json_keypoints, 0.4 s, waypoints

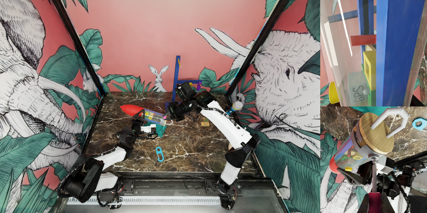R 288 24 299, 5 67 -74, -83 -38 -40, 15. L 357 163 227, 95 -32 6, 11 15 -98, 71. Camera -106 52 886, 62 0 -78, 0 -100 0
{"right": {"points": [281.2, -56.6, 387.6, 302.4, 30.3, 305.8, 273.2, 17.0, 291.6]}, "left": {"points": [243.7, 200.6, 219.5, 362.4, 169.3, 182.3, 352.2, 156.0, 271.3]}}

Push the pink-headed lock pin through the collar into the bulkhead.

{"right": {"points": [285.2, -55.5, 381.0, 301.2, 28.7, 296.4, 284.7, 21.1, 288.1]}, "left": {"points": [243.7, 200.6, 219.5, 360.1, 166.4, 202.3, 354.5, 159.0, 251.3]}}
